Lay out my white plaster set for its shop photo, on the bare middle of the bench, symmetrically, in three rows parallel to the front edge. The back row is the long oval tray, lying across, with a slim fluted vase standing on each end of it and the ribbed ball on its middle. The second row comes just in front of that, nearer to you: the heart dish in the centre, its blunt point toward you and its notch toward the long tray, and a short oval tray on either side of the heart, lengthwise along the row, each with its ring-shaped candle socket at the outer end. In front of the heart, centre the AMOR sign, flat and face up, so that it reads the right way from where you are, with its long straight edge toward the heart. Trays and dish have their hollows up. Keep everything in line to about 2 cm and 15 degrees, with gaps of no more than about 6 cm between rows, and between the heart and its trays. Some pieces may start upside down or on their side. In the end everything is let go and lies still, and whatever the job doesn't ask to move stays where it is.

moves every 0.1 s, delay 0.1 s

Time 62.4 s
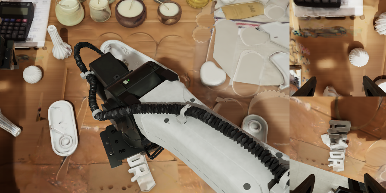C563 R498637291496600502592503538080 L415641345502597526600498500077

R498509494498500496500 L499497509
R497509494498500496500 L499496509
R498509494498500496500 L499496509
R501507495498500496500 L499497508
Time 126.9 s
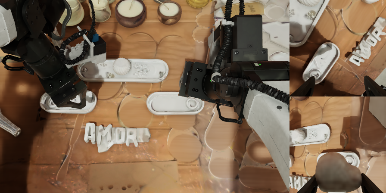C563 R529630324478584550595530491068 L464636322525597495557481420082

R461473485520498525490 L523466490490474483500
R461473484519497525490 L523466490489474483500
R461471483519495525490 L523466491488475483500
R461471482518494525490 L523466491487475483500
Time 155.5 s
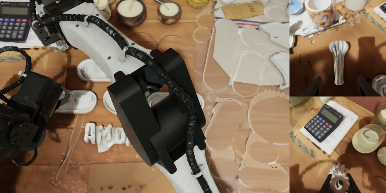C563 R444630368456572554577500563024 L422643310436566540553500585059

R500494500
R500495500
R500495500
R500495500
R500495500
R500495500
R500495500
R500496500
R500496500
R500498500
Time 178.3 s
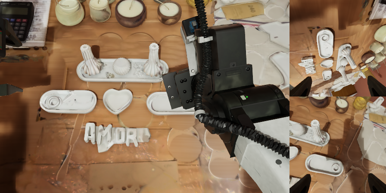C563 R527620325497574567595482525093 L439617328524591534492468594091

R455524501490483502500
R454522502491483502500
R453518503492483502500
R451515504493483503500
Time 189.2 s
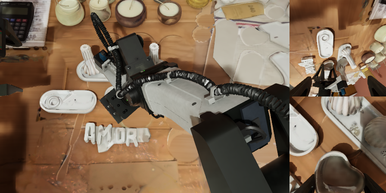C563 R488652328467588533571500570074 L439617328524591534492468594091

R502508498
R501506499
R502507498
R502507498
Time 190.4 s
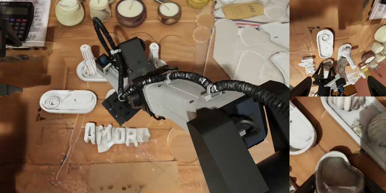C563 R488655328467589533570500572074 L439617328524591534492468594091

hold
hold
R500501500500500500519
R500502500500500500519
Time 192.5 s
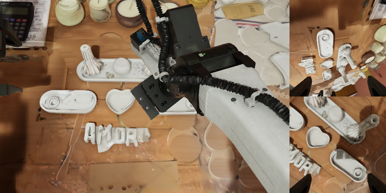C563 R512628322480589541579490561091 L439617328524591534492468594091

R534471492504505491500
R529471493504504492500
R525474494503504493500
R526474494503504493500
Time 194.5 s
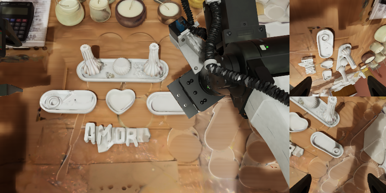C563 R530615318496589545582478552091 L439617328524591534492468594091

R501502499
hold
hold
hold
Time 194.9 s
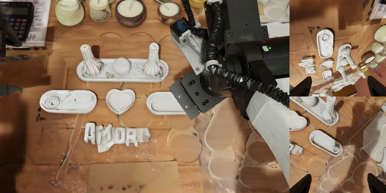C563 R531615317497589545582477552091 L439617328524591534492468594091

hold
hold
hold
hold
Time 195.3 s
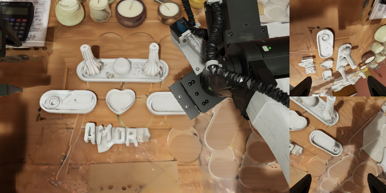C563 R531615317497589545582477552091 L439617328524591534492468594091

hold
hold
hold
hold
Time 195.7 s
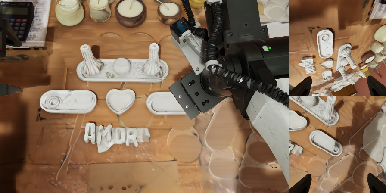C563 R531615317497589545582477552091 L439617328524591534492468594091

hold
hold
hold
hold
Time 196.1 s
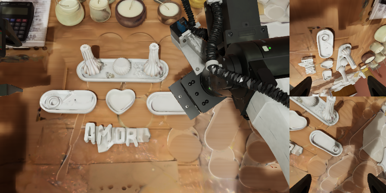C563 R531615317497589545582477552091 L439617328524591534492468594091

done
